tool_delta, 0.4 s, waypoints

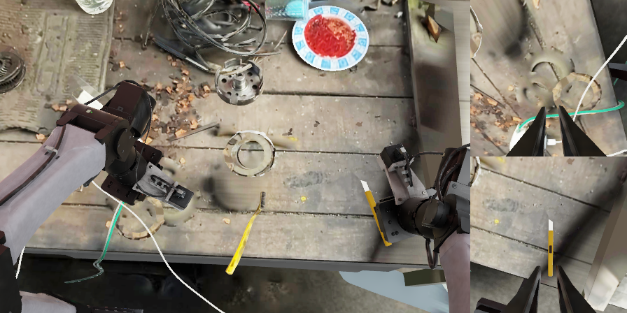R 273 735 170, -9 95 31, 96 0 28, 25. L -161 755 219, 14 99 -4, -47 3 -88, 21. Camera 811, 0 94 35, 100 0 0

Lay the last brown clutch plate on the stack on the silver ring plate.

R500500500500500500499 L500510507495503506499
